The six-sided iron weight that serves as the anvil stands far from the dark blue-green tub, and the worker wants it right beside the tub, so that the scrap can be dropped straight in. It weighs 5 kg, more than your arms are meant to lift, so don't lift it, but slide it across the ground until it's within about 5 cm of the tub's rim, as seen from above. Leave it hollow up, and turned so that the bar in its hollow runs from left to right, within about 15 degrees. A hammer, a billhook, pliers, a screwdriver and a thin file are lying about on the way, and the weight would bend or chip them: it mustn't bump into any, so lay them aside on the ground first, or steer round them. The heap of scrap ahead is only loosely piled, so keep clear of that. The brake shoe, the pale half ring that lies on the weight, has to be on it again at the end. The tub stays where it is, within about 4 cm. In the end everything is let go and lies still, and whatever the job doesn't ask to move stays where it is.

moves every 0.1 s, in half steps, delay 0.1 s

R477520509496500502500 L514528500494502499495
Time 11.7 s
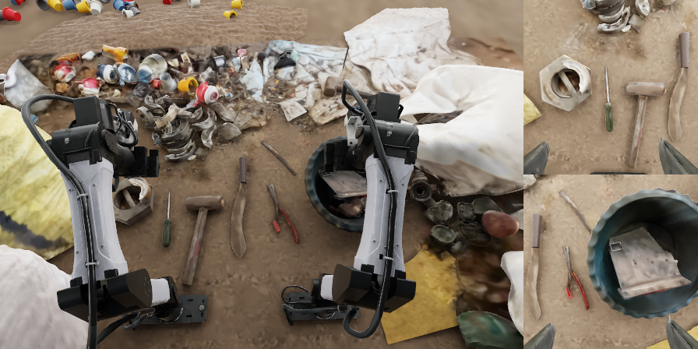C556 R555650361497588547600502503092 L429652356499589545600499505092

R455542521490500501500 L529558497490504501495
R423572535484500502491 L545596495484506502490
R410594546478504501491 L554610488481504504492
R402608549472506501489 L558618485479502504488
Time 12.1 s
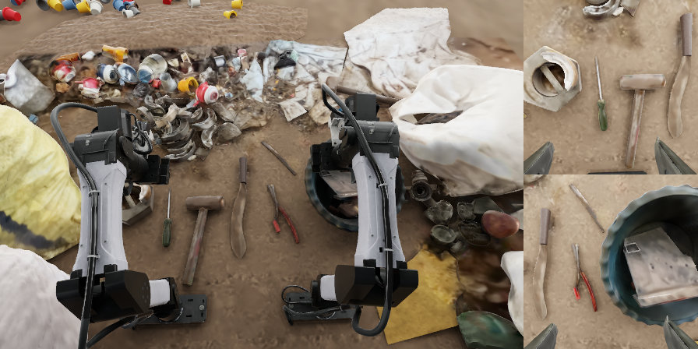C556 R543658366492591540599504509084 L436667356502594535600498499081

R402610549472510501493 L558622487479502504491
R402608549474510501490 L556624488479500504488
R400606547476510501493 L556626488477500503492
R398606546476510501491 L555630490475500503488
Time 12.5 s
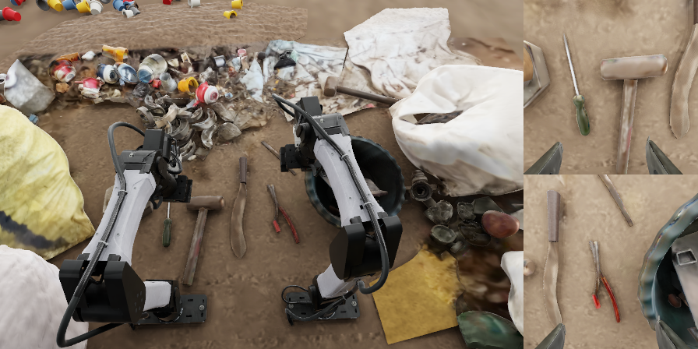C556 R525677375491596525599507509071 L448689354503597523600498494066

R396606548476508501494 L555630490475500503492
R393600554478508501491 L543602491479500504493
R388590561481506504493 L531576492485498504500
R384584561483506506491 L516540498494498503500
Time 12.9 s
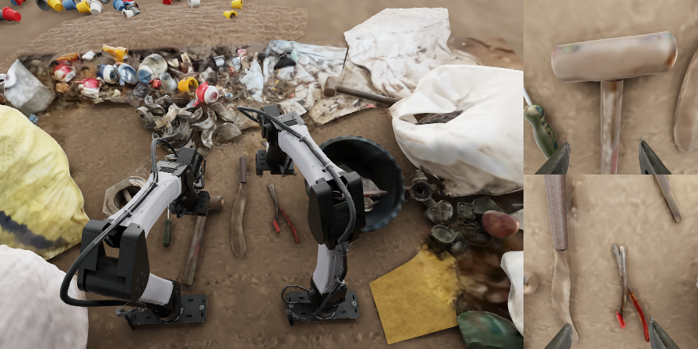C556 R508696382494599509600506507060 L456708353503600509600498492055

R385584557483504508494 L506516501
R407568541485504508494 L500504502
R428550528487502507500 L498502504
R458520515493502505500 L498502504
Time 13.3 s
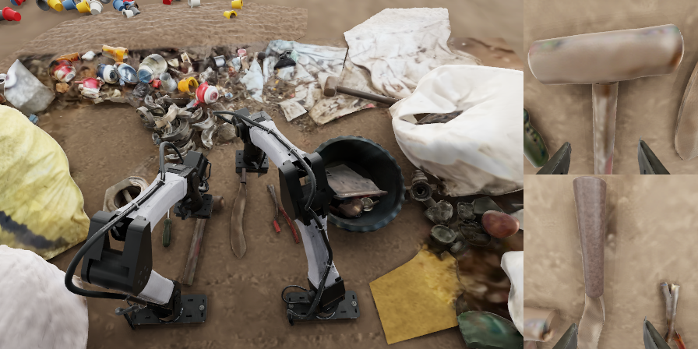C556 R493710389492600500600508506051 L457710352502600508600498492055

R472502513 L500502504
R483496506
R485498504
R486502500
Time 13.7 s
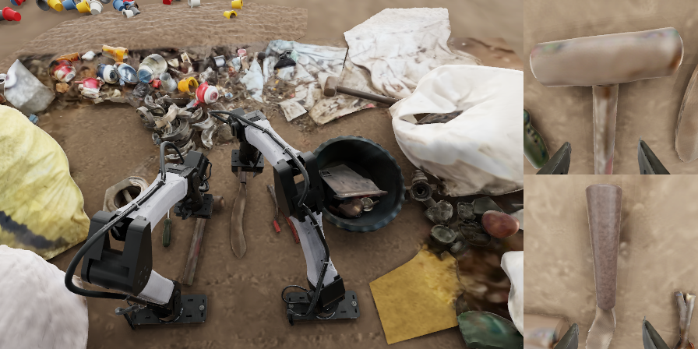C556 R491710391491600500599509505051 L457710353501600509600499493055

R488502501
R490502501
R494502501
R496502500
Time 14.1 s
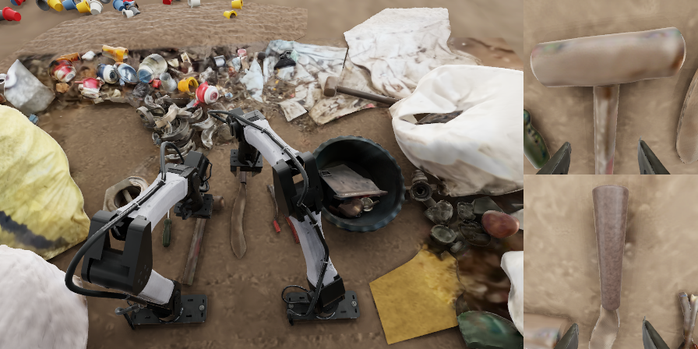C556 R490710391490599500599510505051 L457711353501600509600500493055

hold
hold
hold
hold
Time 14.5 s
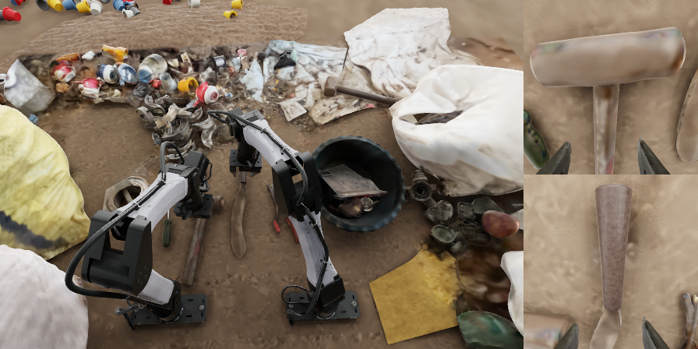C556 R490710391490599499599510505051 L457711353501600509600500492055

hold
R502516502500502500500 L500516504
R504532504 L501534508500504500500
R504550500 L500548504
R505568495494502497500 L498554500
R505566489492502497500 L498546500
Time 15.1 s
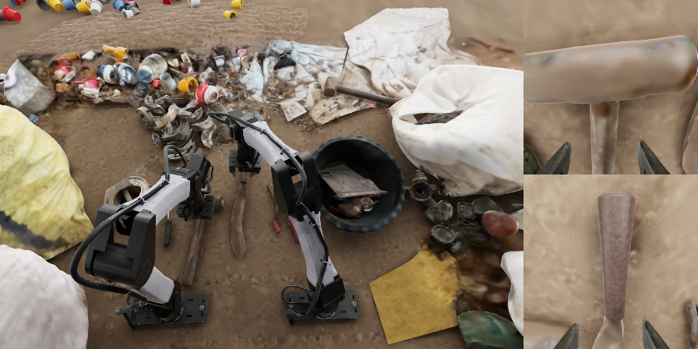C556 R489715392489599501599511505051 L457718354501600510600499492055

R505556489494502497500 L498538500
R505540491 L498526500
R503530490 L498516500
R505522491 L498508500
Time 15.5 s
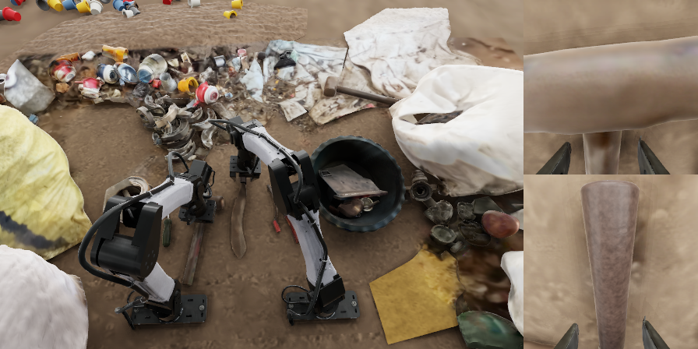C556 R489720392489599500599511504051 L457723354501600509600500492055

R505520491
R505516491
R505516491
R505516491
R505516493
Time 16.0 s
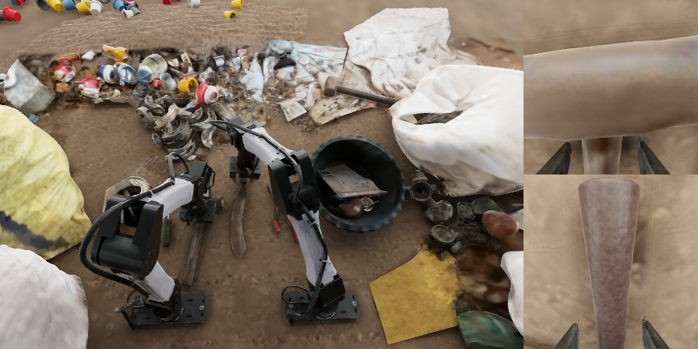C556 R489721391490599500599510504051 L457724354501600509600500492055

R503512494
R502506496
R502504498
hold
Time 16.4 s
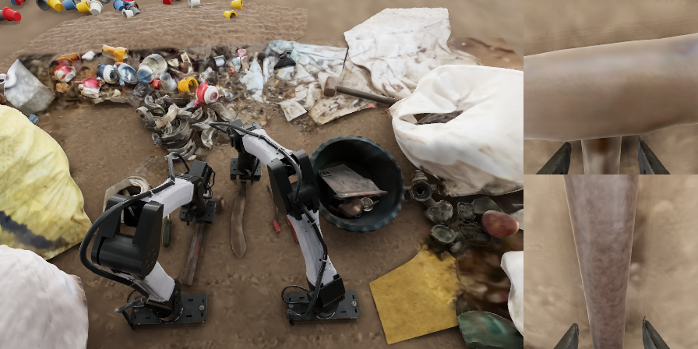C556 R490723391490600498599510504051 L457724354501600509600500490055

hold
hold
R500498502500500500460 L500498500500498500460
R500496500500500500460 L500496500500498500460
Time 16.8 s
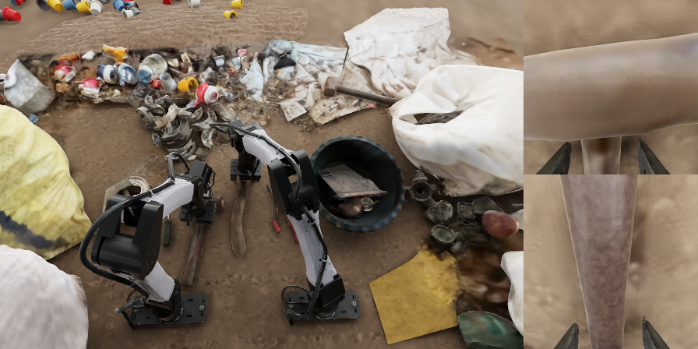C556 R490723391490600498599510504031 L457724354501600509600500490034

R500494500500500500470 L500494500500498500467
R500492500500500500478 L502492500500498498473
R502458496494500503478 L500460500500498498473
R505426491487498509478 L500428502500500498473
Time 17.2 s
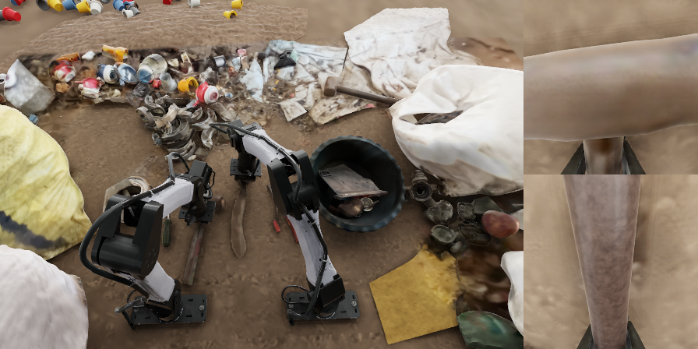C556 R490723390490599497599510503024 L457724354500600508600500490028

R508398481491476509490 L496402514504476498490
R500374482502450514490 L495384540516454498490
R510378463504426515490 L482382552529428497490
R523382442507410511490 L466386548534410500490
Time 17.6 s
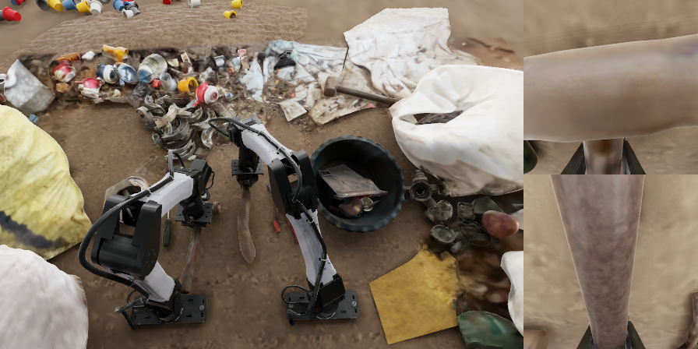C556 R493716382496598483598507519024 L456717348498600495600502504028

R534394419503400508490 L438406515532398502490
R546410399500396504490 L419428485528394505490
R552434383494394497490 L405444465523394507490
R554450379493394493490 L399458448519394508490
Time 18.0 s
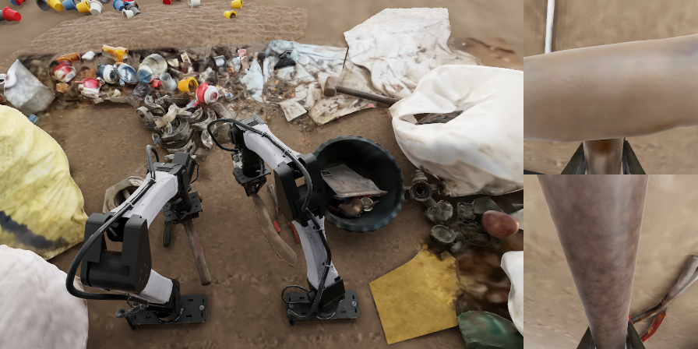C556 R499708367505597477579511561024 L445709345498600501586501551028

R557464370498398496490 L391470431515398510490
R556470364504404500490 L384474426515402510490
R553476359507408505490 L375478419515406512490
R551482359507412505490 L371482414513410514490
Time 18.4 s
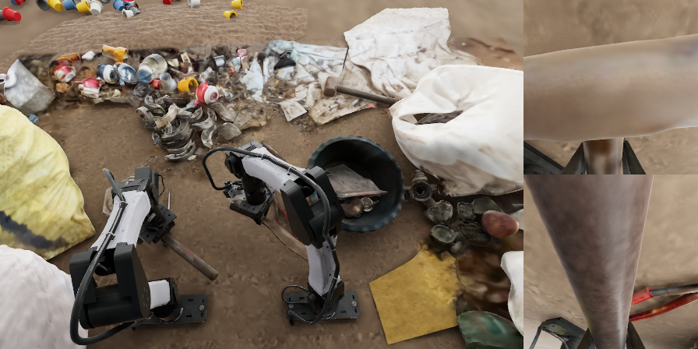C556 R507708342517596478541514590024 L428710331497600499547502588028

R547502371507418505490 L386500422508422515490
R544518384507426505490 L399516430506434515490
R532548433509450511490 L432542462507462513490
R521568472508472517490 L457558485507484513490
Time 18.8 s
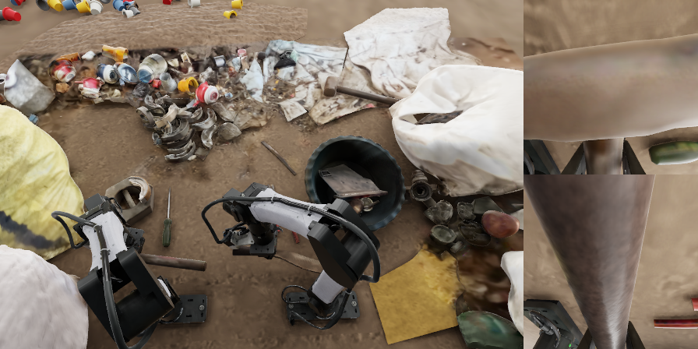C556 R512714320519597487502513599024 L413716318495600499506502600028

R515562496505488513490 L478552499503498508490
R512544497501492508490 L486538498499500506490
R504520504501494506490 L483512504503500508490
R504514504502494504490 L486510502501500506490
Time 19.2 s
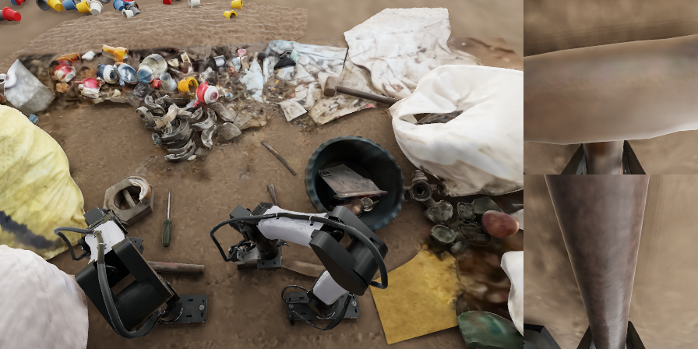C556 R514722319516598489499511599024 L412724317494600499506501600028

R504510504502496502528 L488506501501500506526
R504508504502496502528 L488504501501500506526
R504494504500496502522 L488490501502500504522
R505476505 L495476495
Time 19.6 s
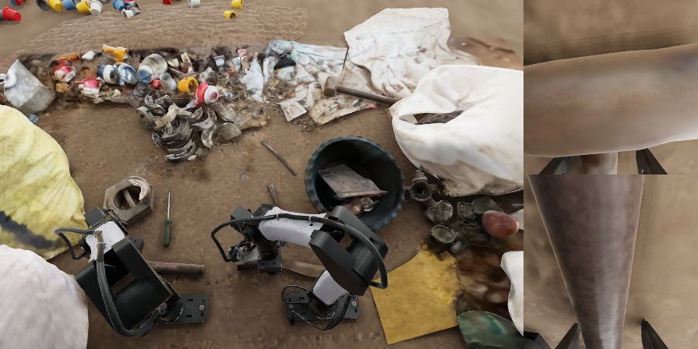C556 R514724319515598490497511599050 L411724318492600501507500600053

R501442506 L492438497
R495408509 L485402504503498506500
R483390540511514509500 L484386530509514511500
R483392562517528512500 L493392543509530511500
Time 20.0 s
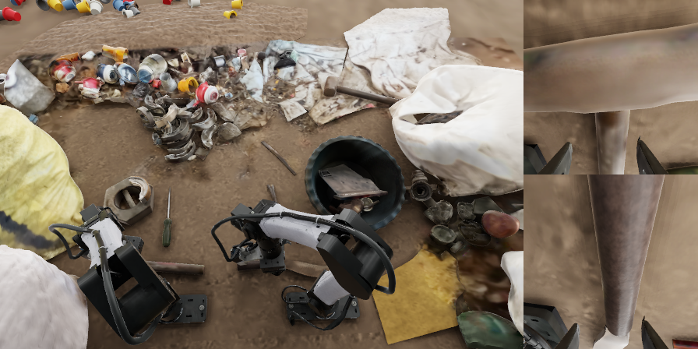C556 R515714319518598487498513599050 L412714317495600498508503600053

R494434588521554509500 L514432554505558507500
R502468605524574505500 L527462564504578502500
R509490616524588499500 L539486565500592500500
R508500622525594497500 L543494565498598496500
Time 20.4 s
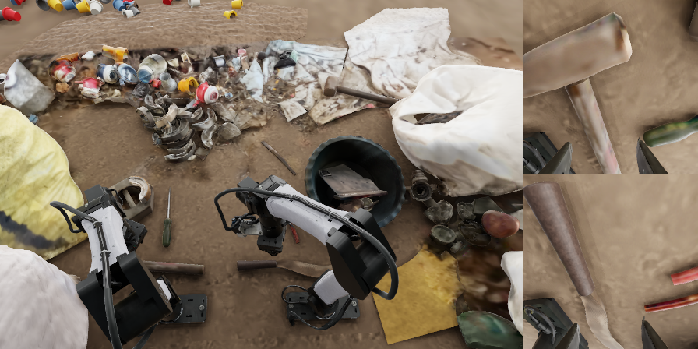C556 R515708332511599489531507595050 L417709325495600499543503590053

R510498624527598497500 L546496568498600496500
R511498626527600497500 L544494576503600494500
R513496626527602497500 L545494580503602494500
R515498627527602497500 L547494580503602492500
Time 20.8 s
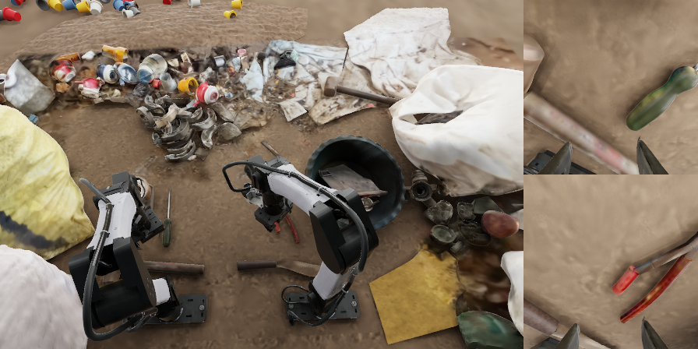C556 R516711351509599494573498568050 L425711334498600496583504556053

R516494609525590497500 L542494571505588493500
R513492592521578496500 L535492560507574495500
R511488560517550496500 L521488543506548497500
R509484541512530497500 L510484531506526497500
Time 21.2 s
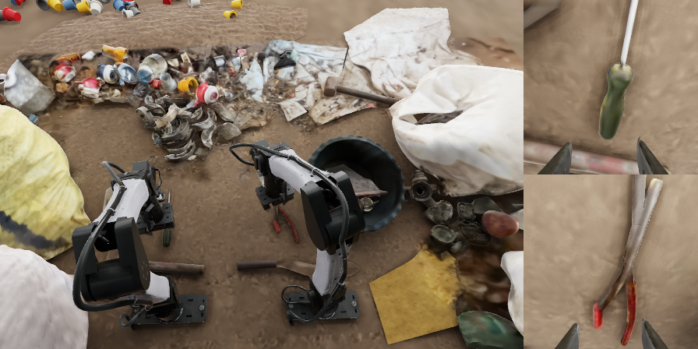C556 R516713364509600498593493535050 L431713341500600495598501519053

R509482525510516497500 L503482525508512497500
R509482525510510497500 L502482520508506499500
R510484521508506497500 L502484520508504499500
R510482521508504497500 L502484520508502499500
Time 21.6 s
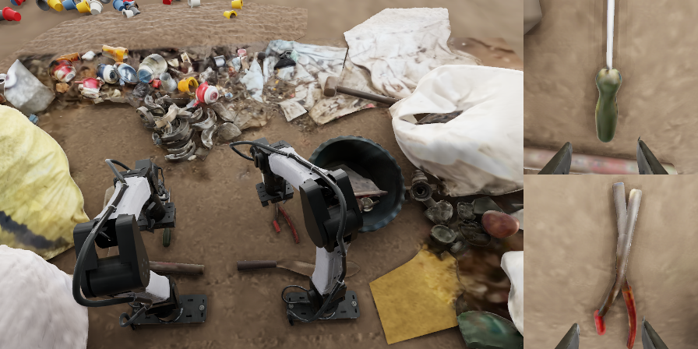C556 R516712365509600499595492530050 L431712342500600495599501514053

R508486517506504499500 L502486516506502499500
R507490511 L503490508
R504494504 L504494504
hold
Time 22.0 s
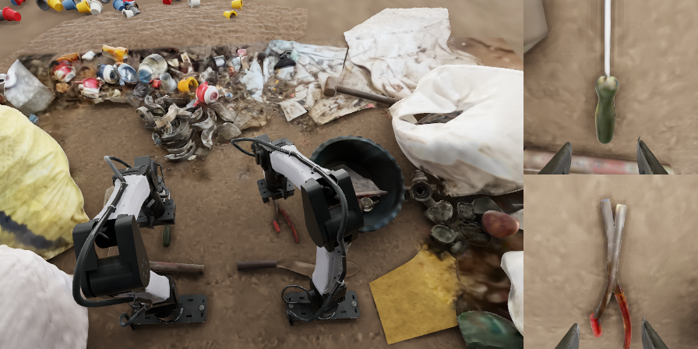C556 R517711368510600502596490528050 L431711344500600498599500514053

hold
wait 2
R501516510500498500493 L498516496
R501532522500498500492 L499532494
R504550519 L499552492
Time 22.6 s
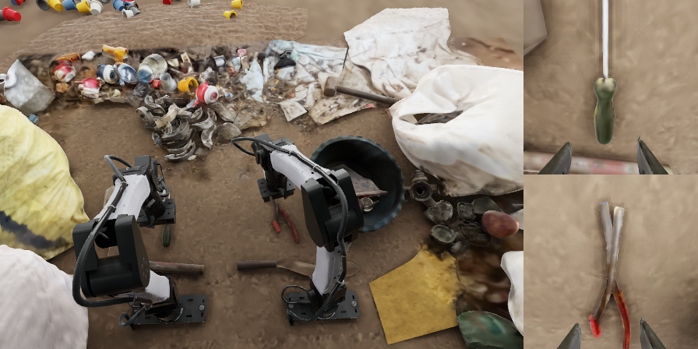C556 R517712369509600502596490527043 L431711346500600501599500513053

R505560511 L503568478494500499500
R506556497 L503568476490500499500
R512556483492496497500 L503562472488500497500
R512548481492496497500 L503548476490500497500
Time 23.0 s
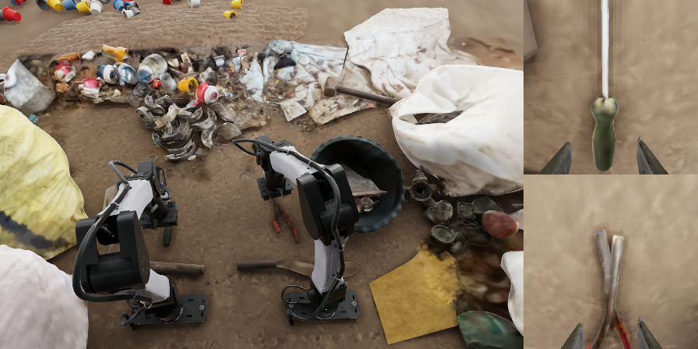C556 R517718373508600505596491526043 L431719346500600502599500513053

R510538481492496497500 L503540474490500499500
R508528483492496497500 L503530476490500499500
R508524483492496497500 L501526476490498499500
R506524483494496497500 L501524478492498499500
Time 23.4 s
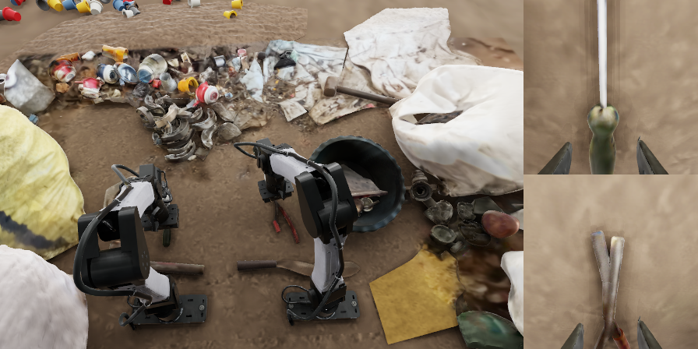C556 R518720372509600504596490526043 L431721346500600502599500513053

R506522485494496497500 L501522478492498499500
R506522483492496497500 L501522478492500499500
R506516487494496497500 L501522478492500499500
R503510490 L500518482492500499500
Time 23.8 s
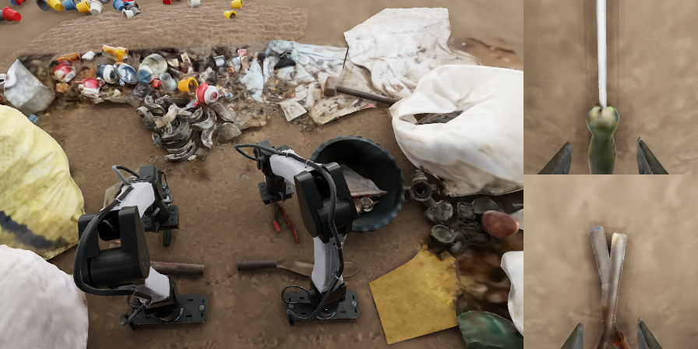C556 R518722371510600502596490527043 L431722345500600500599500513053

R503504494 L499510490
L500504496
hold
hold
